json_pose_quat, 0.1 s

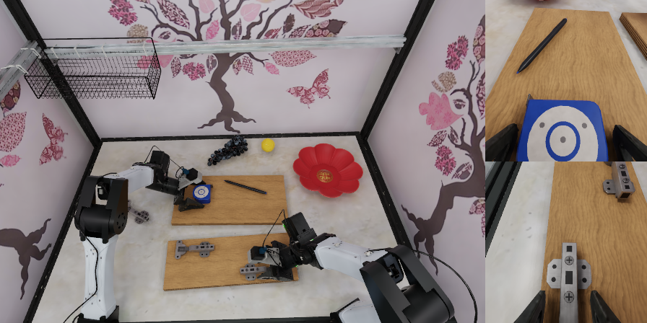R 170 -96 40, -4 73 -68, 100 6 0, 44. L 441 97 36, 0 -86 -50, -100 0 1, 91. Camera -115 -47 891, 63 -1 -77, -2 -100 -1
{"right": {"position": [0.170, -0.096, 0.040], "rotation": [0.290, -0.631, -0.666, -0.272], "gripper": 0.044}, "left": {"position": [0.441, 0.097, 0.036], "rotation": [0.355, 0.613, -0.612, 0.351], "gripper": 0.091}}

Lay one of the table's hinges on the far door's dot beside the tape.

{"right": {"position": [0.169, -0.096, 0.040]}, "left": {"position": [0.441, 0.098, 0.039], "rotation": [0.355, 0.611, -0.612, 0.355], "gripper": 0.092}}
